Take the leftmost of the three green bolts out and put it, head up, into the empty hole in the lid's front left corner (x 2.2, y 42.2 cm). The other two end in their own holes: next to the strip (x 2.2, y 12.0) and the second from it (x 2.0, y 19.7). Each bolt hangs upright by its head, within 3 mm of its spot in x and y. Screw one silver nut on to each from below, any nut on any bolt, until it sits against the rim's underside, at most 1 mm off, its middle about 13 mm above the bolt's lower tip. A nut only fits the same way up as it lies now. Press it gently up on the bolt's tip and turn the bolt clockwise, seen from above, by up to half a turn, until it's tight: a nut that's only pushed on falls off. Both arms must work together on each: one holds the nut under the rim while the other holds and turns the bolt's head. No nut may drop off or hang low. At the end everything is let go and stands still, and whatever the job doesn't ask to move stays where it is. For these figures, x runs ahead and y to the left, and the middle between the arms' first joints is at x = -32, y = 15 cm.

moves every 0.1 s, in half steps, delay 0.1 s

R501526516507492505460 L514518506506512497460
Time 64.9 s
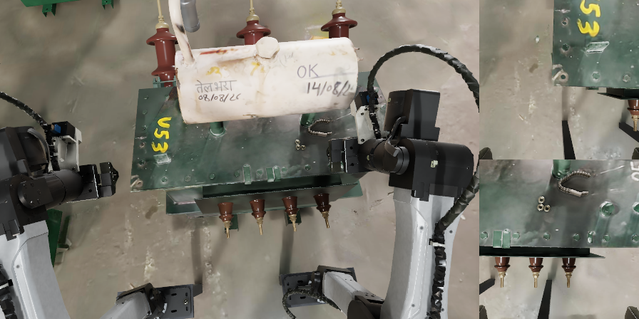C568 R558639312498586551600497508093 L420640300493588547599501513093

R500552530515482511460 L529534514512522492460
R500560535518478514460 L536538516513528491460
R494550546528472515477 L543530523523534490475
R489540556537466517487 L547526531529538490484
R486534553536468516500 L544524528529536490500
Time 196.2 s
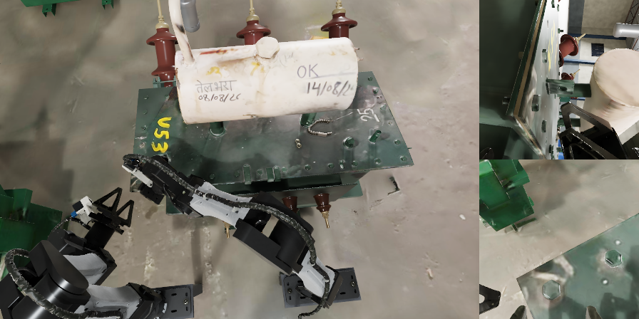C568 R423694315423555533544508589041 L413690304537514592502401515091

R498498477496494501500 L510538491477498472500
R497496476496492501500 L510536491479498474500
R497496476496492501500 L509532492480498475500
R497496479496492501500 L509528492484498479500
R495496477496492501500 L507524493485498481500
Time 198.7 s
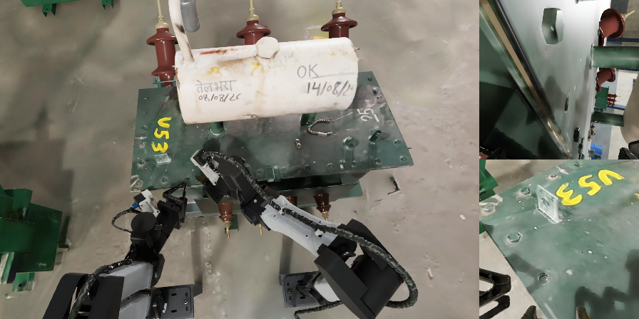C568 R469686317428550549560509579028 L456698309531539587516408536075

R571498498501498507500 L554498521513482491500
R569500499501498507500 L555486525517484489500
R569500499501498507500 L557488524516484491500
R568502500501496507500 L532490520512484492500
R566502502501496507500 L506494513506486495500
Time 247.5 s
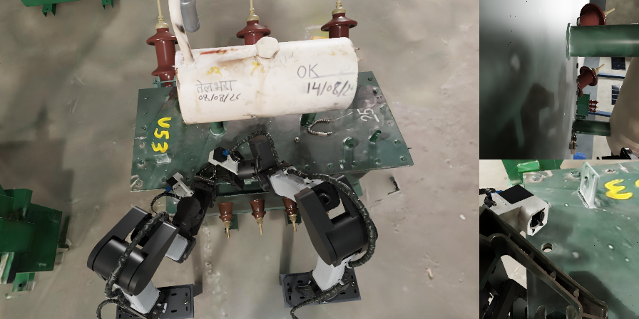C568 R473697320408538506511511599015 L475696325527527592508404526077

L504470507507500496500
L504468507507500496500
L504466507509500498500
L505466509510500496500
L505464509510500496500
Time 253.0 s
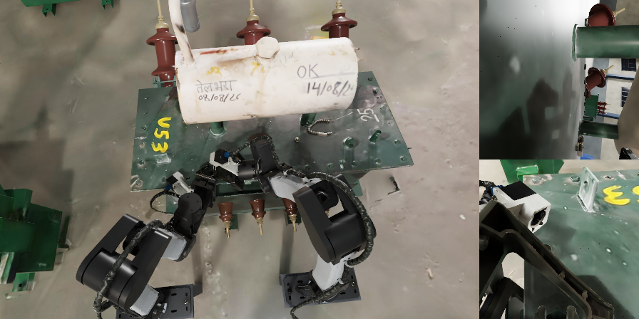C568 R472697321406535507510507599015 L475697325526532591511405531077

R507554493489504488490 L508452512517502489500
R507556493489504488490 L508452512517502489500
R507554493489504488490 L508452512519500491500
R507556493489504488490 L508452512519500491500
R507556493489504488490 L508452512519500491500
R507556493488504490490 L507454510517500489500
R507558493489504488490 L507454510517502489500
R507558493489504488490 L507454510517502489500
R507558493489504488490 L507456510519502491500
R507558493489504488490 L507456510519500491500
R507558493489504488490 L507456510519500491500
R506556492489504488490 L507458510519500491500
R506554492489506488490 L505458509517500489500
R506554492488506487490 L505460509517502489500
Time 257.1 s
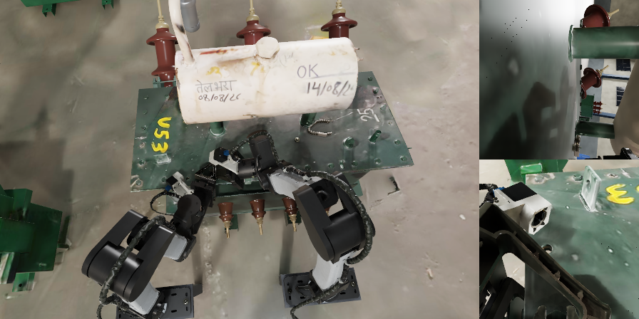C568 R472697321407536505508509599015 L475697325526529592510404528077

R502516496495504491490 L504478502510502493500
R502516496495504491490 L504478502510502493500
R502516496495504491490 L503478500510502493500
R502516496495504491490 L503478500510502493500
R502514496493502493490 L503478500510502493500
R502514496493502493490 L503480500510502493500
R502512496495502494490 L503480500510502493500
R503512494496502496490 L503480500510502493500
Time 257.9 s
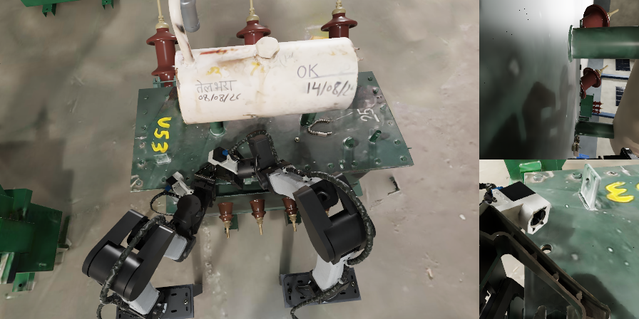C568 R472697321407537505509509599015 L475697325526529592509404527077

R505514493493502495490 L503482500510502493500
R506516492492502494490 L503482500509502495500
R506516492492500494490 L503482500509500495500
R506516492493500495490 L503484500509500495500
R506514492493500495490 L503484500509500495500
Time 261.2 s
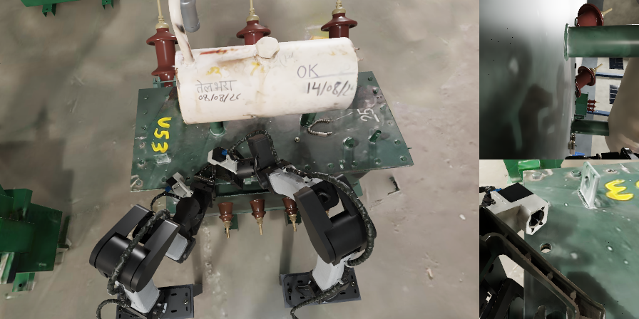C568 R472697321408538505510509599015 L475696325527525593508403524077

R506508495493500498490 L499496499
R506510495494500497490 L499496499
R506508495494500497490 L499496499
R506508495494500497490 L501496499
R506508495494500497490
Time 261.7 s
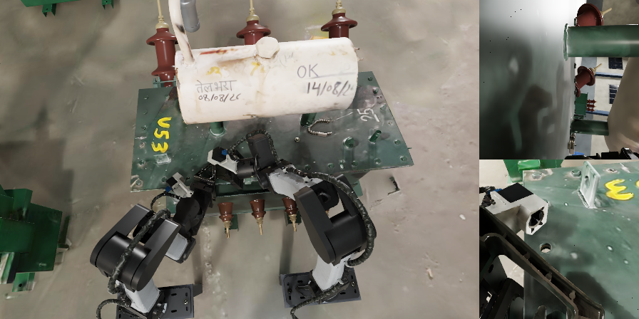C568 R472697321408539505510509599015 L475696325528525593508403524077

R506508495
R506508495 L501498499
R506508495
R506508495 L500498497
R505508493 L500500497
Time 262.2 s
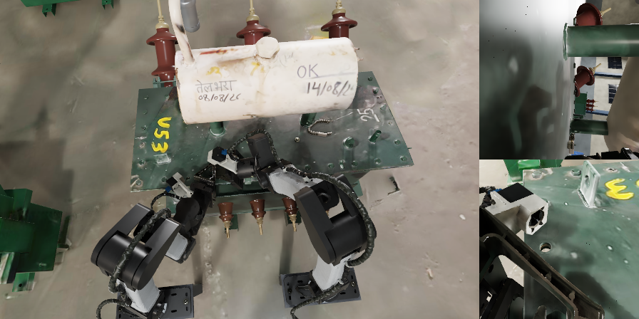C568 R472697321408539505510509599015 L475696325528525593507403523077

R505508493
R504508496
R503508494
R503506494
R503506494
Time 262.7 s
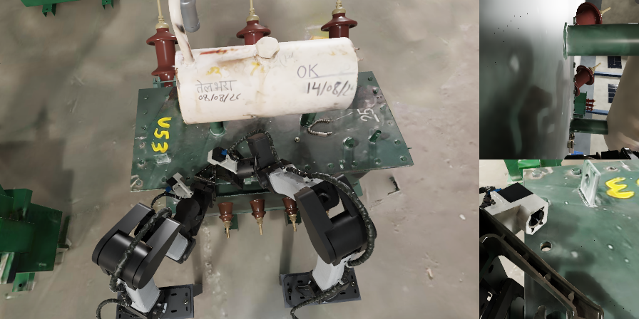C568 R472697321408539505510510599015 L475696324528524593507403523077

R504506496
R503504497
R503504497
R503504497
R503504497 L497498503
R503504497 L497498503
R503504497 L497498503
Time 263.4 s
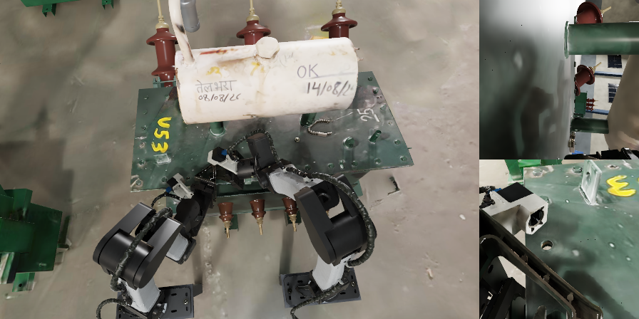C568 R472697321408540505510510599015 L475697324528524593507403523077

R503504497
R503504497
R503504497
R502504496
R502504496
R502504496
R502504496 L500498500
R500504494
R500504494
R502504496
R502504496
R502504496
R500500500501502501490
R498496507504502502490
R500496506
R501496507
R500498506
R500498506
R500496506
R500496506
R498496504
R498496504 L500498500
R500496506
R500496506
R500496506
R500496506 L504498499
R500496506 L503498500
R498496504
R498496504
R500496506
R500496506
R498496504
R498496504
R500496506
R500494506
R500494506
R498494504
R500494506
R500494506
R500494506 L503498500
R498494504
R498492504
R498494504
R498496504
R500496506
R500496506 L501500499
R500496506 L503500497
R498496504 L502500496
R498494504 L503502494
R498496504 L503502494
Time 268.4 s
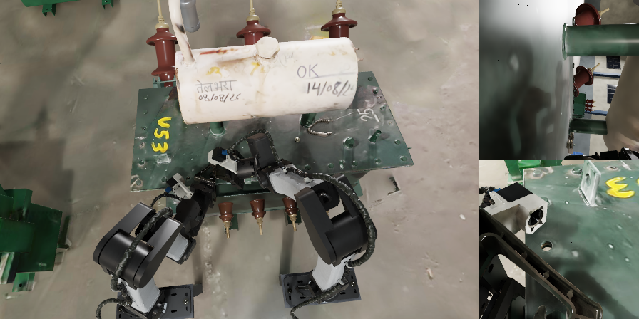C568 R473697321408540505510510599015 L475696324528524593507403523077

R498494504 L503502494
R498494504 L503502494
R498494504 L503502494
R498496504 L503504494
R500494506 L502504493
R500494506 L500504494
R500496506 L500504494
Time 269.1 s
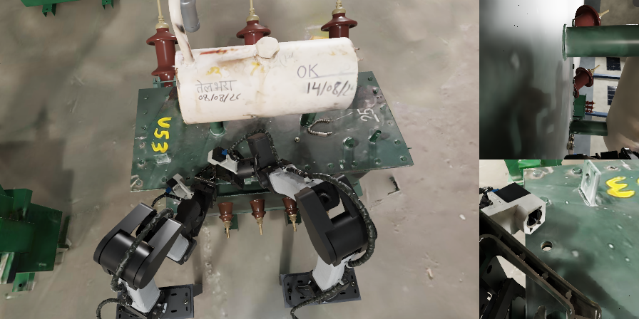C568 R473697321408540505510510599015 L475696324527524593507403522077

R498496504 L500504494
R498496504 L500504494
R498496504 L502504496
R498496504 L502504496
R500496506 L502504496
R500496506 L502504496
R500496506 L502504496
R498496504 L500504497
R498496504
R498496504
R498496504
R498498504
R500498506
R500498506 L500502500
R498498504
R498498504
R498498504
R500498506
R498498504
R498500504
R498500504
R500500506 L497502500
R498500504 L493500501
R498500504 L490500501
R498500504 L490500501
R500500506 L490500501
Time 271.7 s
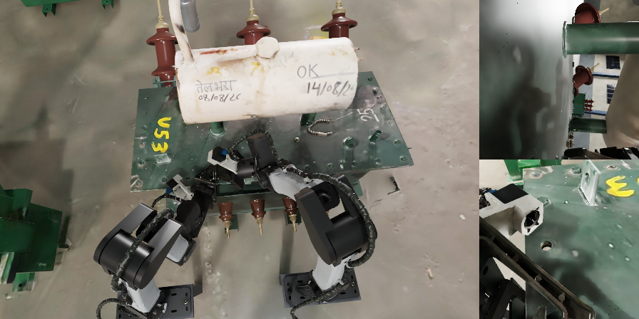C568 R473697321408540505510511599015 L475696323528523593507403522077

R500500506 L491500502
R498500504 L491500502
R498502504 L491500502
L491500502
L491498502
L491498502
R500502503 L491498502
R500504503 L491498502
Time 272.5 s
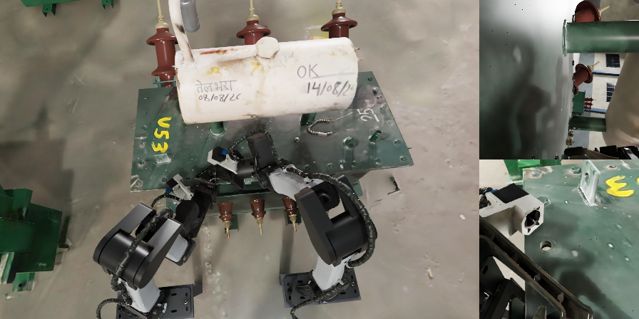C568 R473697321408540505510510599015 L475696323529523593507403522077

R499504501 L491498502
R499504501 L491498502
R499504501 L493498504
R499506501 L494498503
R499506501 L494498503
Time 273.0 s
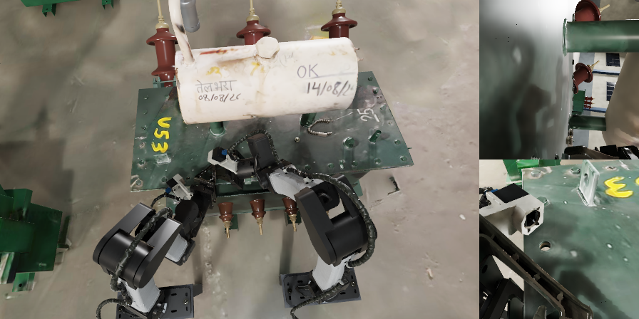C568 R473697321408540506510510599015 L475696323529523593507403522077

R499506501 L494498503
R500508500 L494498503
R500508500 L494498503
R500508500 L494498503
R500508500 L494498503
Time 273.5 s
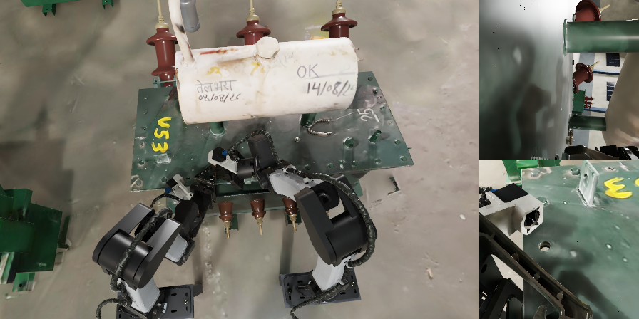C568 R472697321408539506510509599015 L475696323529524593507403523077

R500510500 L494500503
R500508500 L497500503
R500508500
R500508500
R500508500
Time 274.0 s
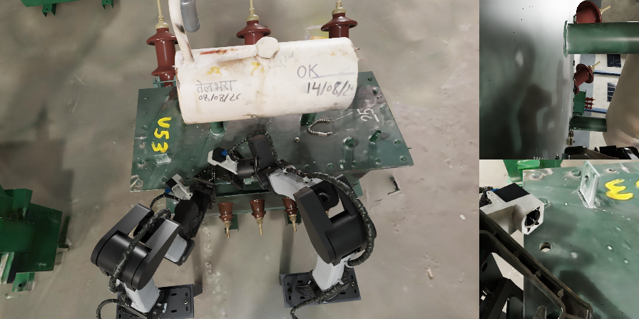C568 R472697321408538506510509599015 L475696323529524593507403523077

R500508500
R500508500
R500508500
R501508501
R503506500 L499500501
R502506496496500498490
R502506490493498498490
R502506490493500498490
R503508492493500498490
R503508492493500498490
R503508492493500498490 L500500500
R503508492493500498490 L500502500
R503508492493500498490
R503508492493500498490
R503508492494500497490
R503508492 L500502500
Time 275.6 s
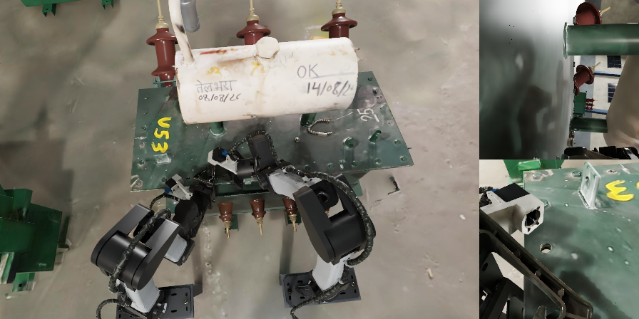C568 R472697321408538505509509599015 L474696323528524593507403523077

R503506492
R505506493
R505506493 L500504500
R505506493
R503506492
R503504492
R503504492
R505504493
R505502493
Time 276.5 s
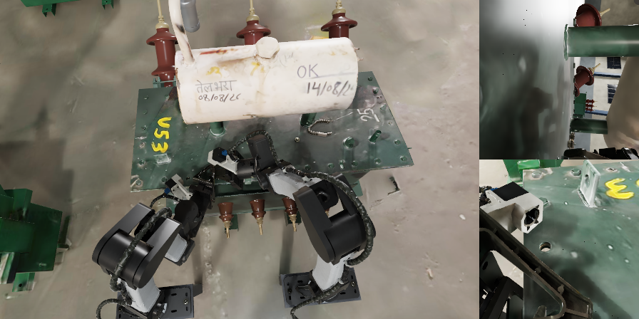C568 R472697321408538505510509599015 L474696323528524593507403523077

R503502494 L503500500
R502502493 L503498500
R502502493
R502502493
R503502494
R503502494
R503500494
R502500493
R503500494
R503500494
R503498494
R502498493
R502498493
R503498494 L503498503
R503496494 L504498504
R503496494 L505498506
R502496493 L507498507
R502494493 L504498507
R500494494 L504498507
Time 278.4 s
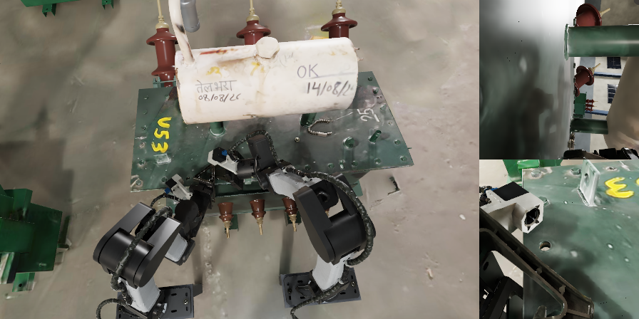C568 R472697321408539506510510599015 L474697324528524593507403523077

R502494496 L503498506
R502492496 L504498504
R502492496 L504500504
R502490496 L504500504
R502490496 L504500504
R502490496 L504500504
R502490496 L504500504
R502488496 L503500503
R500488497 L501502504
R500488497 L501504501
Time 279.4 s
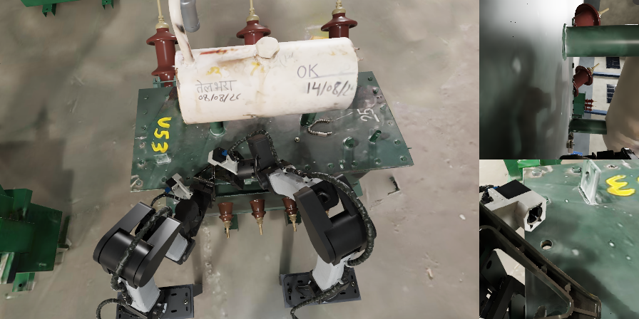C568 R472698320408540505510511599015 L475696324528523593507403522077

R497486497 L501504501
R499486499 L501504501
R497486497 L501504501
R497486497 L501504501
R499486499 L501504501
R497486497 L501504501
R497488497 L501504501
R497488497 L501504501
R497488497 L500504503
R497488497500496506490 L501504501
R497490497500496506490 L501504501
R497490497 L501504501
R497492497 L501504501
R497492497 L501504501
R497494497 L501504501
R499494496 L500504503
R499496496 L501504501
R499498496 L500504500
R499498496 L500502497
R499500496 L497502494
R499500496 L498502491
R499502496 L496502490
R499502496 L495502488
R499502496 L492500485
R499504496 L491500484
R499504496 L491500484
R499504496 L492500485
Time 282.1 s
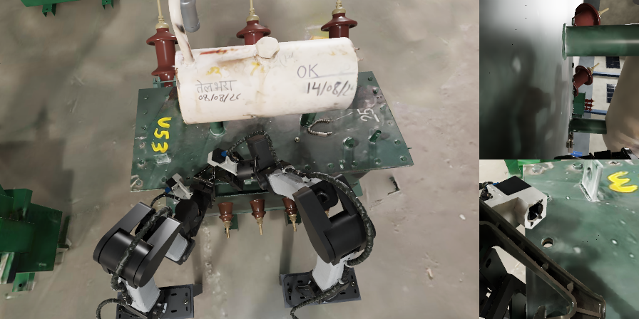C568 R472698320409540505510511599015 L475696324528523593507403522077

R499504496 L492498485
R499504496 L494498487
R499504496 L494498487
R499504496 L494496487
R499504496 L494496487
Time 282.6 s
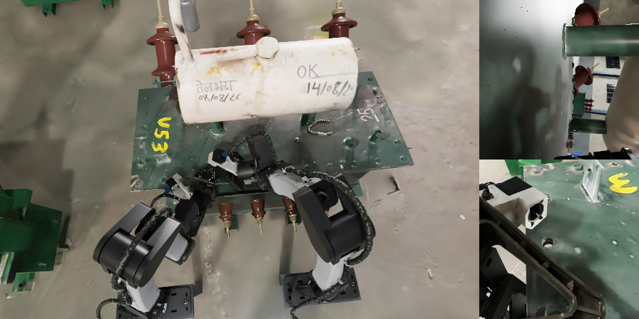C568 R472698320408539505510511599015 L474696324528523593507403522077

R497504497 L494496487
R499504499 L494496487
L494496487
L495496488
L497498494
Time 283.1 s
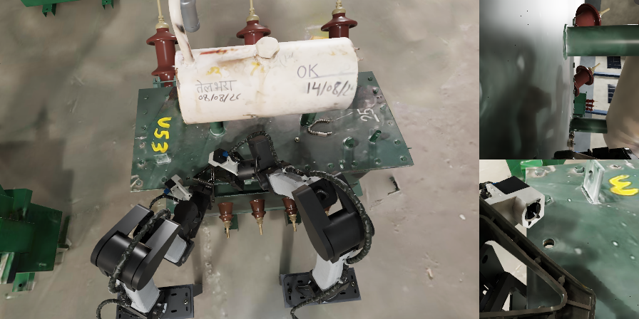C568 R472698320408538504509511599015 L474696323528524593508403523077

R501504499
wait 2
L497500494
L496498490
L498498491
L497498494
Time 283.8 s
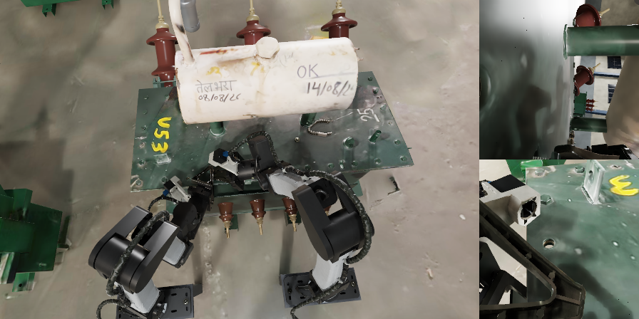C568 R472699320407538504509511599015 L473696322528524593508403523077

L501498499
hold
L501496499
hold
L500496500
L500496500
R501500501 L500496500
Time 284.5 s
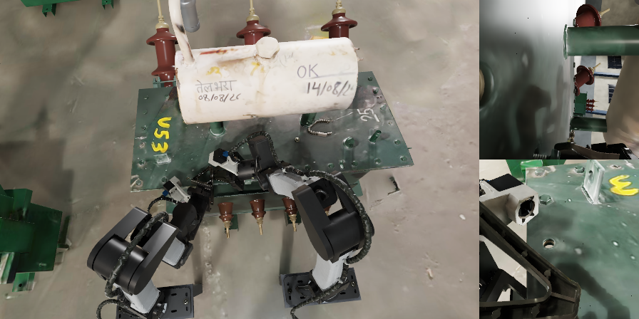C568 R472699320407538504509511599015 L473696321528524593508403523077

L501494501
L503494500
L501494501
L501494501
R500498500 L501494501
L500494497
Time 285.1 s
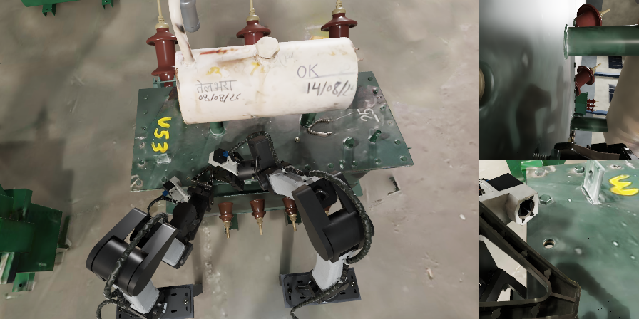C568 R472699320407538504509511599015 L473696321528525593508403524077

R500496500 L499494493
R500496500 L499494493
R500494500 L500494497
R500494500 L503492500
R500492500 L503492500
R500492500 L503492500
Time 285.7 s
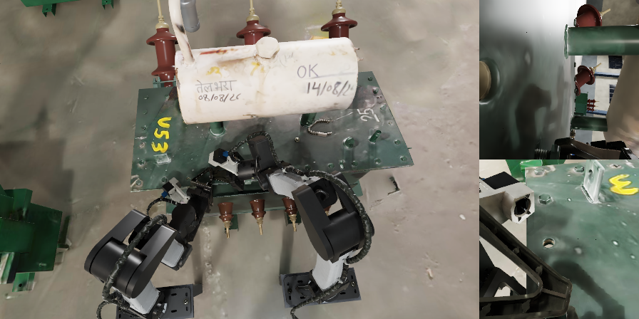C568 R472699320408538504509511599015 L473695321527525593508403524077

R501492501 L501492501
R501490501 L501492501
R501490501 L503492503
R501488501 L503492503
R501488501 L503492503
R501488501 L503492503
R501488501 L503492503
R503502497499506493490 L503492503
R505512493495510488490 L503490503
R505520487494512487490 L503492503
R506524486491512487490 L503492503
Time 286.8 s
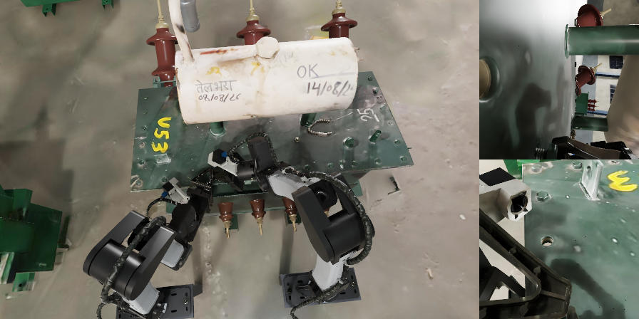C568 R472699320409540506511511599015 L473695320527525593508403524077

R508528485491512487490 L503492503
R508532482488510487490 L503492503
R509536481487510485490 L501492504
R510542478485510484490 L501492504
R511542476485508484490 L501492504
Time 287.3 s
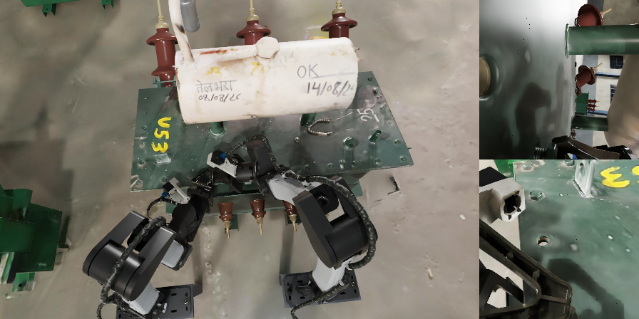C568 R473699320410542511517510598015 L473695320527526593508403524077

R511540476484496485490 L501490504
R515528478483480491490 L501492504
R515528478485482492490 L501492504
R512528475485484495490 L501490504
R512528475486490494490 L501490504
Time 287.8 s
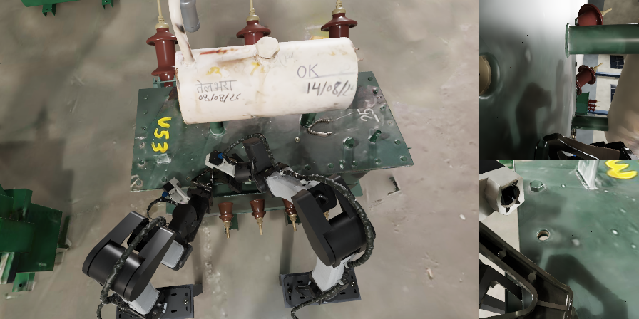C568 R472701320412546508514509599015 L473695320528526593508403524077

R511528476485494492490 L501490504
R511528476483496494490 L501492504
R511528476483496494490 L501492504
R511528476483496494490 L501492504
R511528476483496494490 L501492504
R511528476483496494490 L501492504
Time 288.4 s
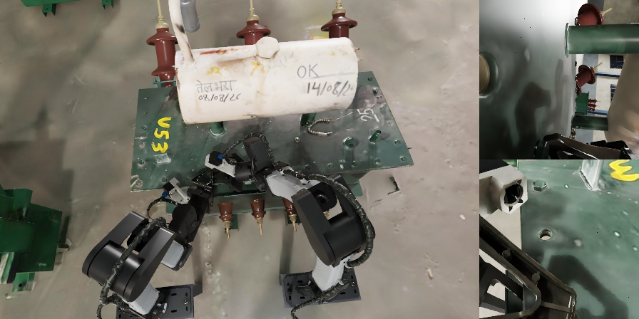C568 R472701320411546507512508599015 L473695320528526593508403524077

R511528476483498494490 L500492506
R511528476482498495490 L501490504
R511528476482498495490 L500492506
R511528476483498494490 L501492507
R511528476483498494490 L501492507
R511528476483498494490 L501492510
R512528478483498494490 L502494511
R512528478483498494490 L502494511
R512528478483498494490 L502494511
R511528476482498495490 L502494511
R511528476482498495490 L502494511
R511528476482498495490 L502494511
R511528476483496494490 L502496511
R511528476483496494490 L504496510
R511528476482498495490 L504496510
R511528476482498495490 L502496509
R511528476482498495490 L502498509
R511528476483498494490 L504498507
R511528476482498495490 L504498507
R511528476482498495490 L504498507
R512528478482498495490 L502498509
R511528476482498495490 L502498509
R511528476482498495490 L501498507
R511528476482498495490 L503498506
R511528476482498495490 L503498506
R508524482487506495490 L503498506
R505518487492514497490 L503498506
R503512494496522498490 L503498506
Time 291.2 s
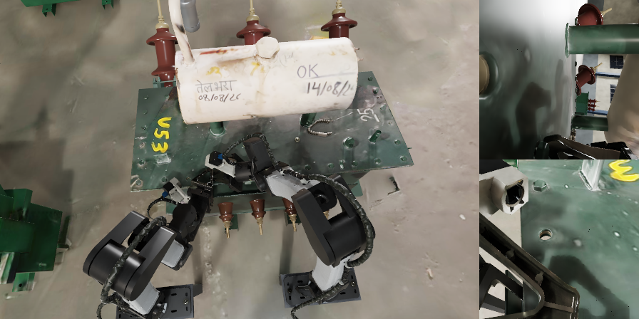C568 R472701320411545508513508599015 L473696321528526593508403524077

R501504501499526499490 L503496506
R501502501496536496490 L503496506
R503502503495544494490 L503496503
R503500503493550495490 L503496503
R504500504493552498490 L503496503
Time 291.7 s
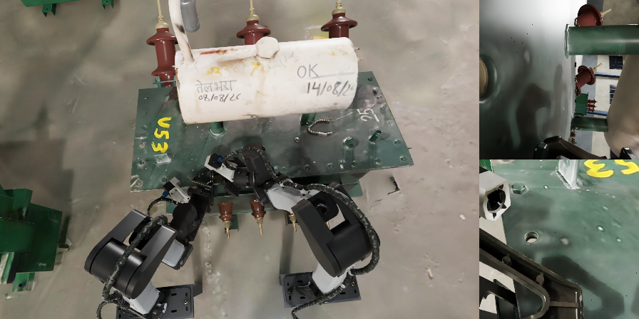C568 R473701320415546526532505595015 L473696321527525593508403524077

R504498504493552498490 L503498503
R504496504493554498490 L504498502
R506496503493538498490 L504498502
R506496503493524501490 L504498502
R504494502494510503490 L503498503
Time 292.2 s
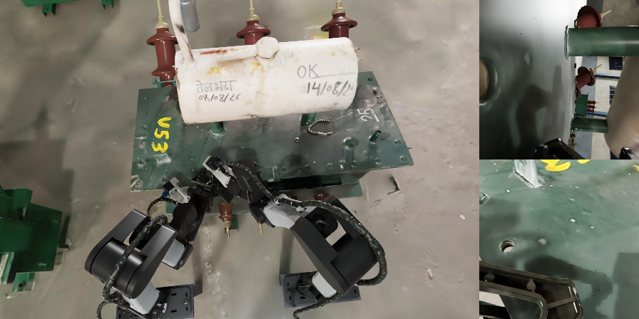C568 R473701321427549548557504582015 L473696321527525593508403524077

R504494499497506503490 L504498502
R500500500500500500490 L504498502
L506498500
L504498502
L504498502
L504498502
L506498500
L506498500
L506496500
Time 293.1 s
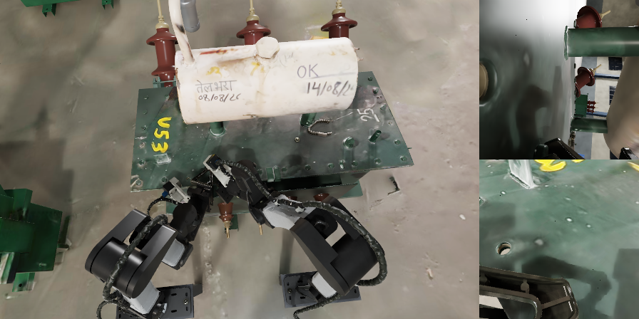C568 R473701321428549550559506580015 L473696321527525593508403524077

L504496502
L504496502
L504496502
L504496502
R499500499500500500531 L504496502
R500500500500500500531 L504496502
R499500499499500501525 L504498502
R485498484497492503500 L504498502
R485498484499492501500 L504498502
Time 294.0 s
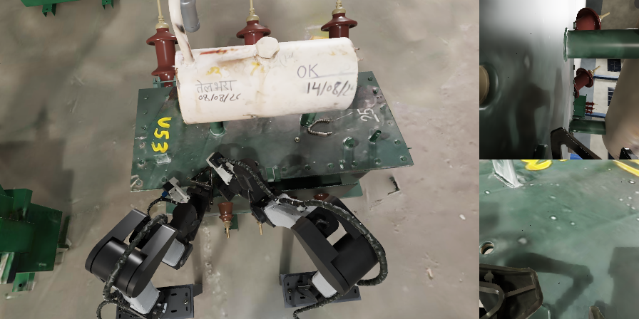C568 R476701323431549553563505578045 L473695321526525593506403524077

R484498482499492501500 L504498502
R484498482499492501500 L503498500
R482490484498482504500 L504498502
R482486484498472504500 L506498500
R481482485498464507500 L506498500
R481478488500460508500
R479478486502452509500
R481478491504446510500
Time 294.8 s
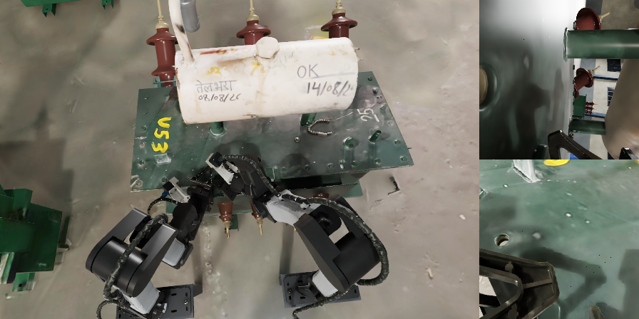C568 R475701322425551542552507585045 L473695321526525593506403524077

R478476490502440511500
R478476490504438513500
R479478489505438512500 L503498500
R482482486506438513500 L503496500
R484482485506438513500 L503496500
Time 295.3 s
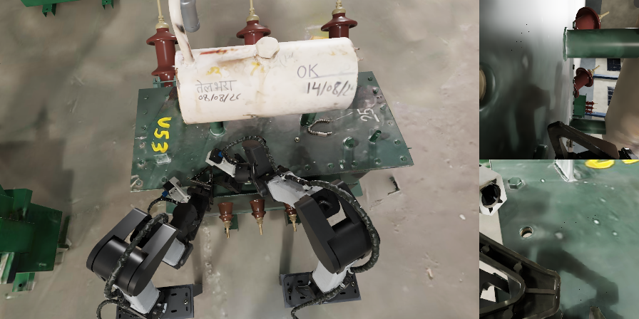C568 R474701322415550515524511597045 L473695321526524593507403523077

R487482485505438514500 L503496500
R491484484506454513494 L503496500
R496486484505470512494 L503496500
R498488486505484512500 L501496501
R494488497505490509500 L501496501
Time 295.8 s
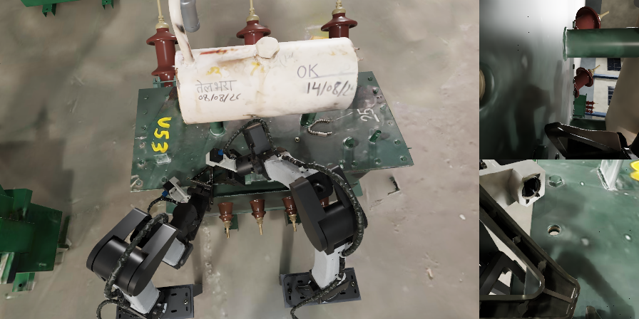C568 R473701320412546492497510599040 L473695321526524593507403523077

R491488502504494507460 L501496501
R491488505504496507460 L503496500
R491488502501496507482 L501494501
R491488502501496507483 L501494501
R491488502501496507483 L501494501
R491488502501496507490 L501494501
R491490502503512506490 L501494501
R493490504501530504490 L501494501
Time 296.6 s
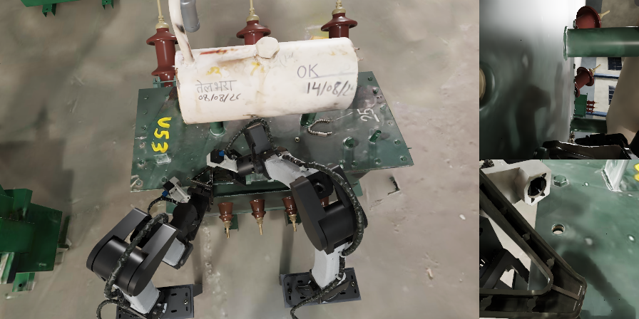C568 R473701320411546492495509599018 L473696321527525593508403523077

R491490505503544503490 L501494501
R493488507501552499490 L501494501
R494488508500556497490 L501494501
R494486508500558497490 L501494501
R495486510500558497490 L501494501
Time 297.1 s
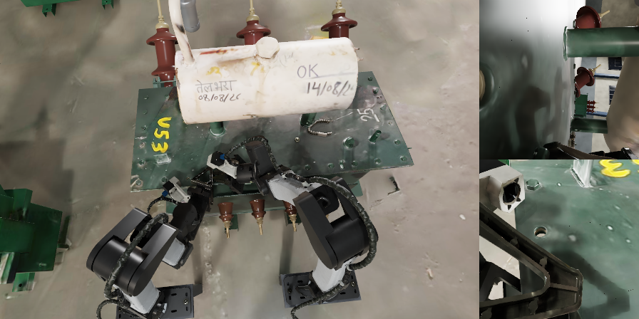C568 R474701320412546515521509597018 L473696321527525593508403523077

R495486510500558497490 L501494501
R497484511503560497490 L501494501
R497484511503560497490 L503494500
R498484510504544499490 L503494500
R500486508504528502490 L503494500
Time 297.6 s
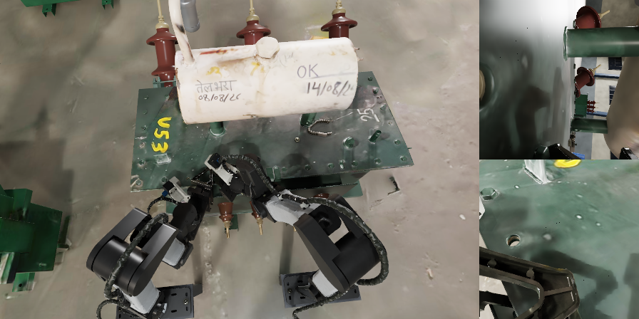C568 R474701320425550543553508584018 L473696321527525593508403523077

R500484508506514503490 L501494501
R498482507506508503490 L501494501
R500500500500500500490 L503496500
L503496500
L501496499
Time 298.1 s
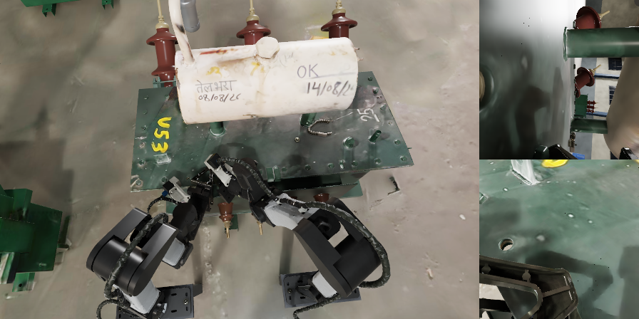C568 R474701320428551547558509581018 L473696322526525593508403523077

L501496499
L501496499
L501496499
L501496499
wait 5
R500500500500500500529 L501498499
R500498500500500500529
R500498500500500500523
R492496494
R492496494
R492498494
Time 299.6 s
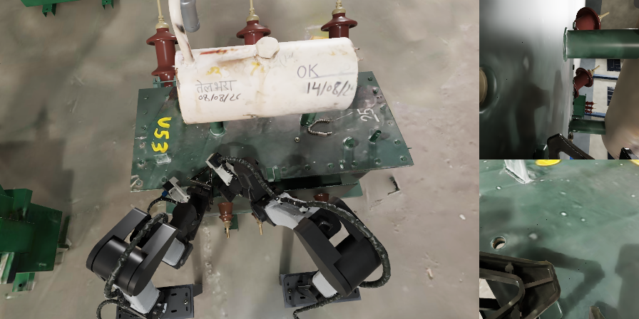C568 R475701321429551548559507580045 L473695322526524593506403524077

R490488495501488504500
R490484498503478506500
R489482499504468507500 L503498500
R484478501504462510500
R483478502505456512500 L503496500
R483478499505452512500 L501496501
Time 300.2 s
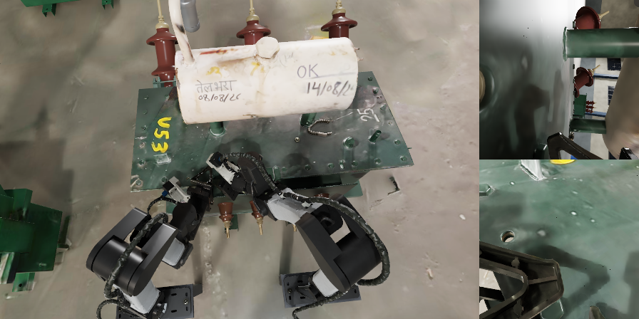C568 R475701321423551538549509587045 L473695322527524593507403523077

R483478496507448510500 L501496501
R483478494507444510500 L503496500
R483480491508444512500 L501496501
R485484489506442513500 L501496501
R486484488506442513500 L501494501
